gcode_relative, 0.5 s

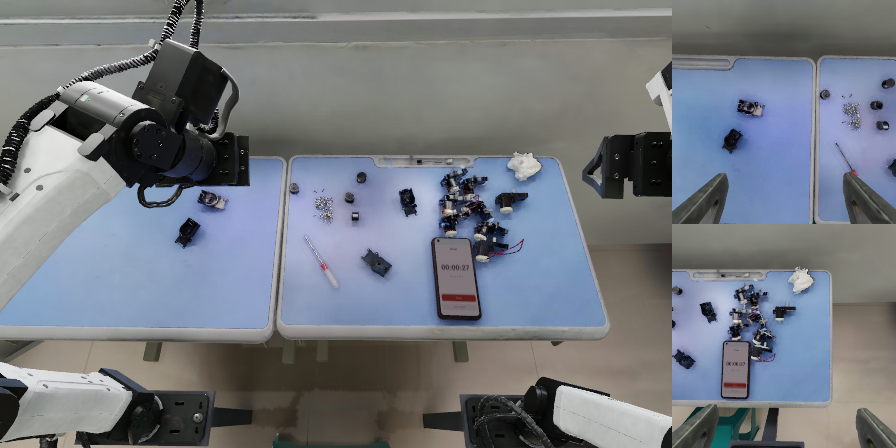R 275 -360 301, 47 -1 -88, -1 -100 1, 94. L 335 183 225, 48 1 -88, 2 -100 0, 79. Camera 2 -1 703, 45 1 -89, 1 -100 0

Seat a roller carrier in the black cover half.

T2 G91 G1 X20.1 Y-60.5 Z-32.9 A0.3 B-0.4 C1.5 S66.4
